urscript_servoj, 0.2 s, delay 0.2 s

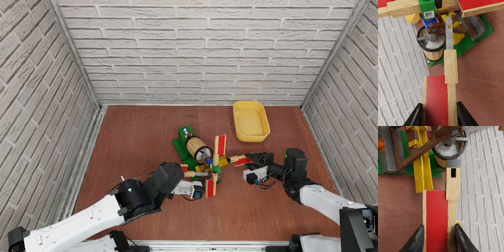R joints 5 73 24 21 -40 -91, 318 -168 141, 61 70 -37, 46 6 88, 39. L joints -57 55 48 -36 -29 69, 225 114 226, 76 -27 -60, -55 24 -80, 40. Camera -131 70 901, 63 0 -77, 0 -100 0
servoj([0.0895, 1.2712, 0.4214, 0.3642, -0.7027, -1.5948]) # right
rq_move(147) # right
servoj([-0.9886, 0.9652, 0.8417, -0.6206, -0.5125, 1.1962]) # left
rq_move(146) # left

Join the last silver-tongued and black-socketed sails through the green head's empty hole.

rq_move(160) # right
servoj([-1.0670, 0.8784, 0.7073, -0.4612, -0.6497, 1.0551]) # left
rq_move(160) # left
